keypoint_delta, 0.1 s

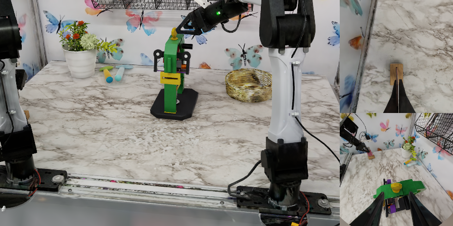R 39 344 1146, -80 48 36, 41 1 91, 50. L -458 527 1067, -1 87 50, 100 0 2, 1. Camera 617, 0 48 88, 100 0 0

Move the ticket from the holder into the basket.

R500500500502500504498500496 L500498500495499502504499502
